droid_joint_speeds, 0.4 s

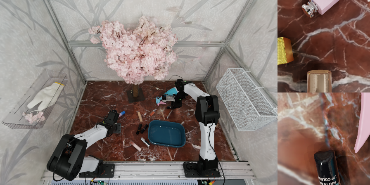R joints 7 132 107 -65 -14 -73, 433 -207 37, -4 23 -97, 98 -16 -8, 30. L joints -20 78 29 -16 -6 -17, 264 225 27, 43 -4 -90, -3 -100 3, 20. Camera -117 60 889, 63 0 -77, 0 -100 0

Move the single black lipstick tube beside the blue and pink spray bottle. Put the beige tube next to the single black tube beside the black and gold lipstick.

[0.00, -0.01, 0.01, -0.01, -0.01, 0.08, 0.69, -0.01, 0.02, -0.03, 0.06, -0.01, 0.01, 0.84]
